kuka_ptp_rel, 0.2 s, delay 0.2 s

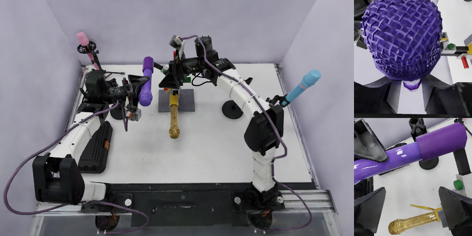R joints 27 118 115 -23 -52 -1, 409 63 306, 12 96 -26, 92 -20 -33, 90. L joints -6 79 58 5 66 97, 373 128 319, 30 -95 -12, -16 8 -98, 33. Camera -157 12 948, 51 1 -86, -1 -100 -1

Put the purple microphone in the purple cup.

R: GRIP(89.8)
L: PTP_REL {A1 0.07, A2 0.52, A3 0.39, A4 0.09, A5 0.06, A6 0.05}
L: GRIP(0.0)
